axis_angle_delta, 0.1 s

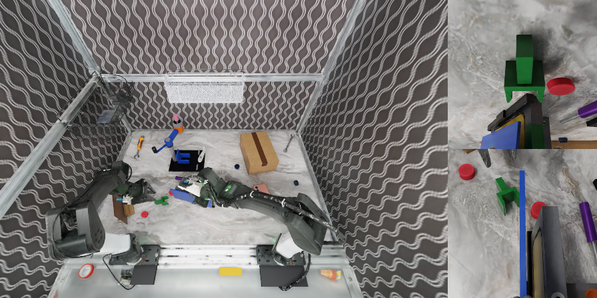R 211 75 159, 22 72 -66, 97 -24 6, 4. L 232 265 91, 11 -53 -84, 98 21 0, 34. Camera -105 -61 883, 62 0 -79, 0 -100 1

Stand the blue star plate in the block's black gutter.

right position: 0.5 -0.1 -0.8; rotation: 0.66 -0.36 0.66 1.1; gripper: 0.0
left position: 0.0 0.0 0.0; gripper: 3.4
